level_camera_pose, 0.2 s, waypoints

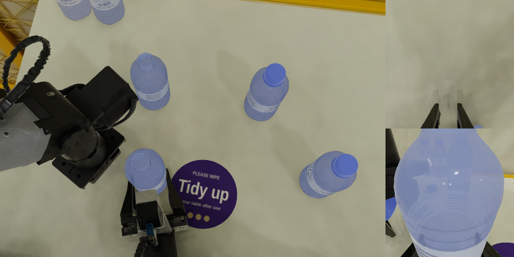R -72 657 111, -17 6 98, 99 0 17, 57. L -156 675 142, 3 100 -1, 62 -2 79, 22. Camera 701, 0 96 29, 100 0 0
R482664278483506598599500517057 L461669286503600499562498579022

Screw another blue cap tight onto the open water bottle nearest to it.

R482664278483506598599500517017 L459671285501600500561499579012
